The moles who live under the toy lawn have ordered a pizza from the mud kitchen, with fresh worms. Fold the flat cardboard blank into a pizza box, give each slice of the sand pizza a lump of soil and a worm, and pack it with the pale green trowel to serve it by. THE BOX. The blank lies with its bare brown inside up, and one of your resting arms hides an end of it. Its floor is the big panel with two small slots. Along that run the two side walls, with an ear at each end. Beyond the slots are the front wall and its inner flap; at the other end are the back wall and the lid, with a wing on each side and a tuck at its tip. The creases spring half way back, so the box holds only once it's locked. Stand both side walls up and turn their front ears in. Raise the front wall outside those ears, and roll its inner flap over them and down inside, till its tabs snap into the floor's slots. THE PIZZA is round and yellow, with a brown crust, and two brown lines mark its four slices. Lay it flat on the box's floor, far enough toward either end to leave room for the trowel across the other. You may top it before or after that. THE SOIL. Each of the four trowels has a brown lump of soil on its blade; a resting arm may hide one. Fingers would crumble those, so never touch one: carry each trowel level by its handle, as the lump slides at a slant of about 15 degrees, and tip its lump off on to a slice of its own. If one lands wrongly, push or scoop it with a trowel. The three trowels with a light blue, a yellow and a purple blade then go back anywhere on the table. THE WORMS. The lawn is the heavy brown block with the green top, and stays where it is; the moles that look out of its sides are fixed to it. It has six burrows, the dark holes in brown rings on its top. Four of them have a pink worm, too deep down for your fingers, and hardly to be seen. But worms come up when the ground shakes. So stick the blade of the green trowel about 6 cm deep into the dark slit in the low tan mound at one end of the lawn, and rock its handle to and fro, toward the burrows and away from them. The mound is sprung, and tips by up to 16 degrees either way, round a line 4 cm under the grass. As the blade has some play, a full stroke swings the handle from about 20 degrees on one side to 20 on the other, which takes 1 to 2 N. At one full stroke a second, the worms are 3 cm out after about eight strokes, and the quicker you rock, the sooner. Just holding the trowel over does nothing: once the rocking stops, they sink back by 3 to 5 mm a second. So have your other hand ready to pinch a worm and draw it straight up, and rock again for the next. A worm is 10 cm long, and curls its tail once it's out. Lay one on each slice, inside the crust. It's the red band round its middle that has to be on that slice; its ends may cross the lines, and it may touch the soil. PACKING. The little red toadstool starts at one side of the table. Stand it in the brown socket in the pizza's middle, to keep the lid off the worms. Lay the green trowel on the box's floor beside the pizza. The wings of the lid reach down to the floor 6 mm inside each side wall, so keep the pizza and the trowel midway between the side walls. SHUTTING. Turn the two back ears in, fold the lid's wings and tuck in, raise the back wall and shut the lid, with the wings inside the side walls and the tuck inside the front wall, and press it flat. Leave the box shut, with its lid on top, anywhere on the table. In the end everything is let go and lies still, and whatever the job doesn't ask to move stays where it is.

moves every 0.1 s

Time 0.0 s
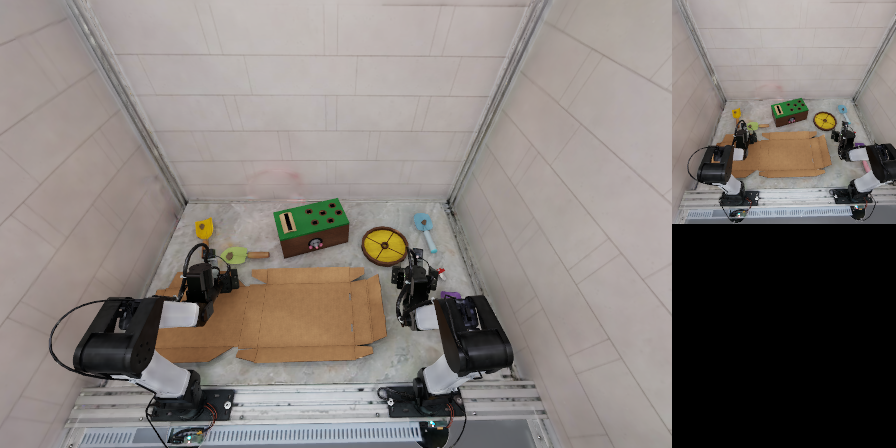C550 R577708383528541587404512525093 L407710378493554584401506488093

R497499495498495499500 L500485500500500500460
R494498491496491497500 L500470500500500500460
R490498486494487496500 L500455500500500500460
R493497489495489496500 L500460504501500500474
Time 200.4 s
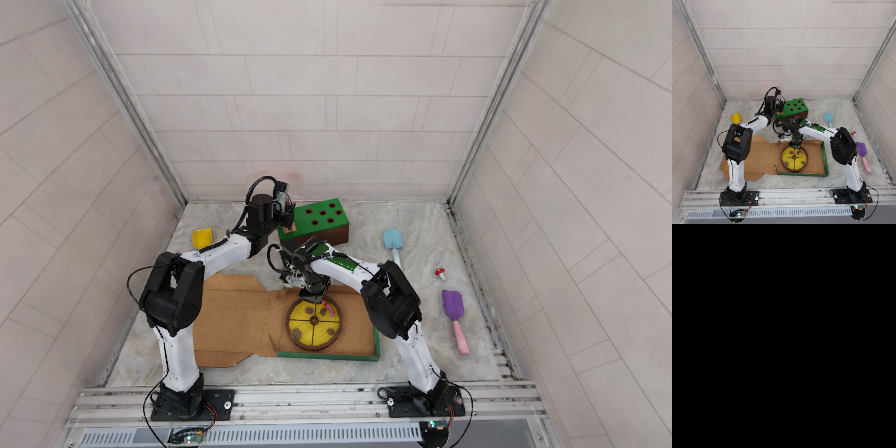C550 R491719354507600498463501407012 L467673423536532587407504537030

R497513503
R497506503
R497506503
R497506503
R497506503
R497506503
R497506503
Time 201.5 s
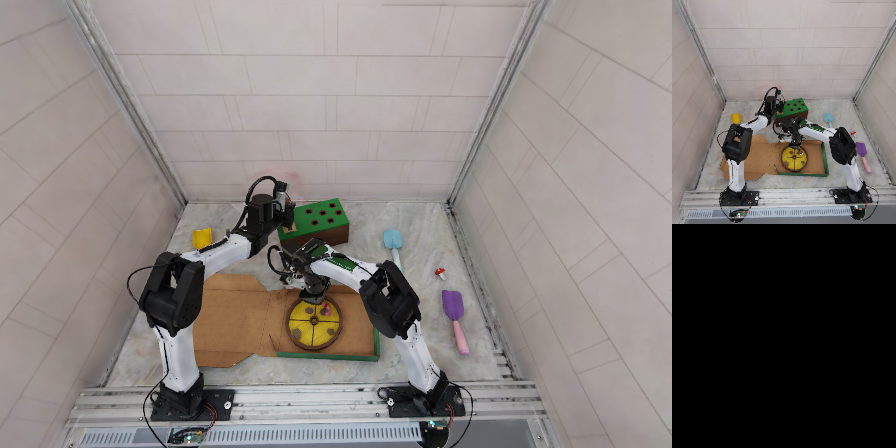C550 R491720354507600498464500407012 L467673423536532587407504537030

R498505502
R498505502500500501523
R498505502500500501523
R500502501500500500514
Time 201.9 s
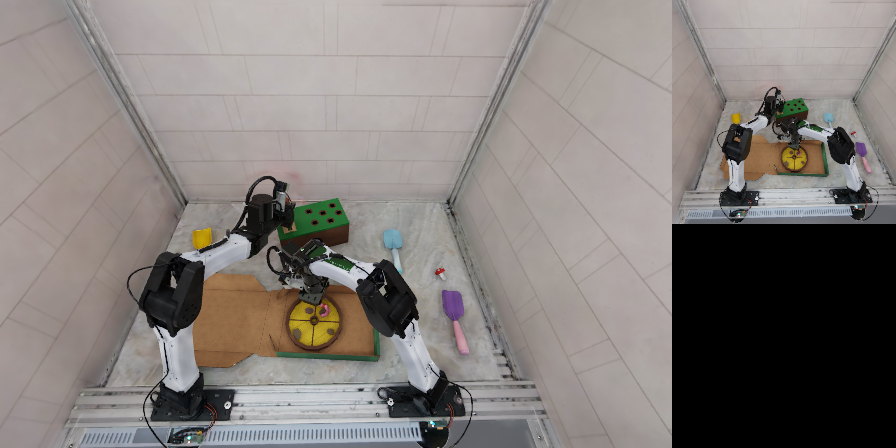C550 R490723355506600499465501406033 L467673423536532587407504537030

R503496498
R504494497
R504494496
R505494496
R505494496
R505479496
R505465496
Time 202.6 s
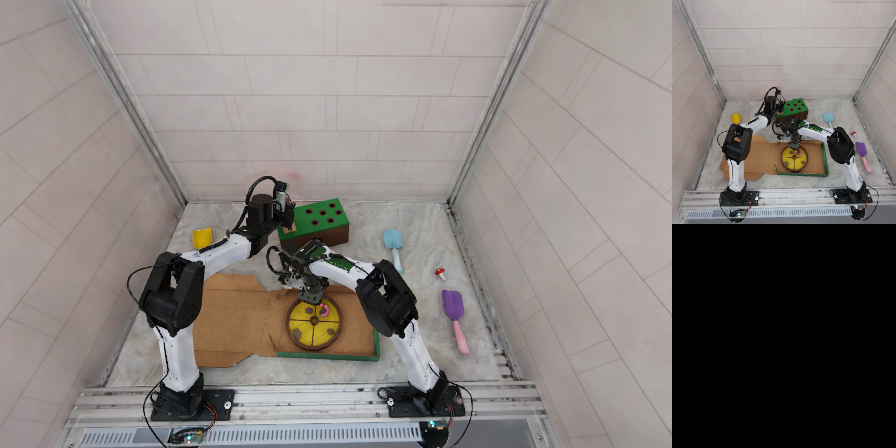C550 R489722356505600499465501406033 L467673423536532587407504537030

R506450497499501500500
R507440498
R518435506503507508500
R528431515507512515500
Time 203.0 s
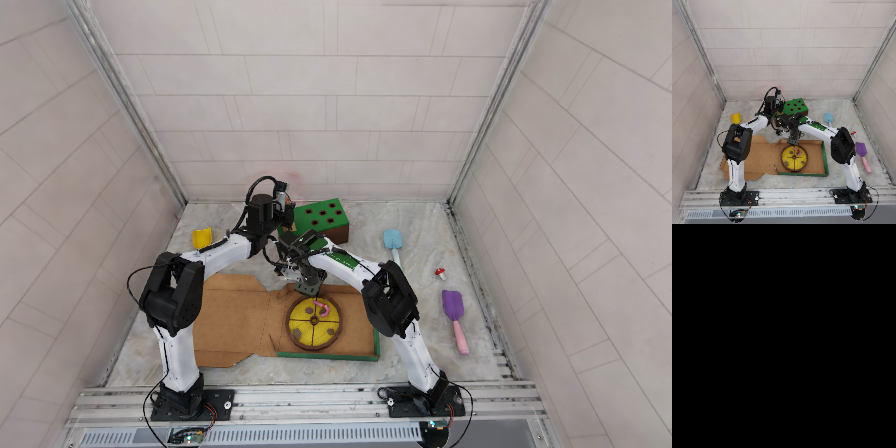C550 R488711358501600501464502407033 L467673423536532587407504537030

R532432530511517522500
R528434544514519527500
R517444554517518530500
R509453558517517531500
